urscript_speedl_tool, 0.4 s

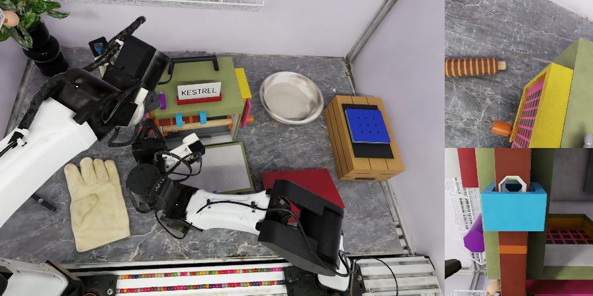R -117 541 320, -16 2 99, 1 100 -2, 12. L -150 482 355, -18 73 66, 88 -17 44, 38. Camera 734, 8 89 45, 100 -9 0

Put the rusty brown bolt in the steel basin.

speedl(in_tool([-0.029, 0.002, 0.000, 0.00, 0.00, 0.00]), a=5) # right
rq_move(232) # right
speedl(in_tool([0.000, 0.000, 0.000, 0.00, 0.00, 0.00]), a=5) # left
rq_move(149) # left
